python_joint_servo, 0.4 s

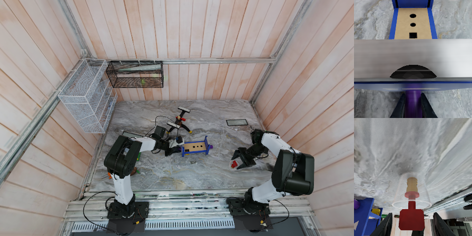R joints -14 89 53 -69 -26 58, 203 -278 67, -13 49 -86, -97 -25 0, 53. L joints -23 109 54 -5 44 50, 316 40 28, 6 -78 -62, -100 -7 1, 20. Camera -117 59 880, 63 -1 -78, -2 -100 0
right.servo_j([-0.240, 1.551, 0.931, -1.210, -0.456, 1.016])
right.gripper.move(0.053)
left.servo_j([-0.404, 1.899, 0.945, -0.079, 0.772, 0.867])
left.gripper.move(0.020)

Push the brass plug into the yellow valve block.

right.servo_j([-0.240, 1.551, 0.931, -1.210, -0.457, 1.016])
right.gripper.move(0.016)
left.gripper.move(0.006)
